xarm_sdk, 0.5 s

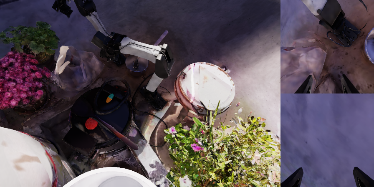R 134 -747 132, 12 -46 -88, -54 71 -45, 86. L 100 -88 219, -9 -58 -81, -71 60 -36, 51. Camera 332 528 943, -28 -35 -89, -79 61 0
right.set_servo_cartesian([133.9, -746.7, 132.3, -153.0, -9.1, -147.5])
right.set_gripper_position(771)
left.set_servo_cartesian([99.8, -87.8, 218.8, -156.2, -28.2, -141.9])
left.set_gripper_position(456)

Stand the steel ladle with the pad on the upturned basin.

right.set_servo_cartesian([134.2, -746.7, 132.6, -153.0, -9.1, -147.4])
right.set_gripper_position(763)
left.set_servo_cartesian([32.5, -104.1, 196.9, -162.2, -33.1, -148.4])
left.set_gripper_position(465)
